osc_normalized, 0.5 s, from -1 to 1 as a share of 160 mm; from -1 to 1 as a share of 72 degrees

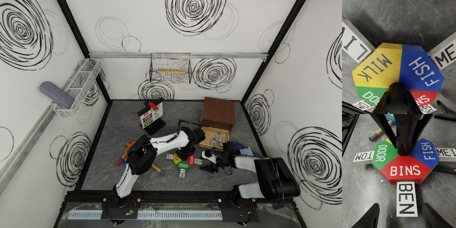R 192 -142 35, 12 85 -51, 98 -17 -5, 60. L 217 -37 62, -1 -1 -100, 64 -77 0, 27. Camera -137 52 894, 64 -1 -77, 0 -100 1

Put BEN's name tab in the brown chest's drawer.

[-0.009, 0.042, -0.019, -0.004, 0.003, 0.005, -0.29, -0.004, 0.000, 0.001, 0.000, 0.000, 0.000, 0.57]
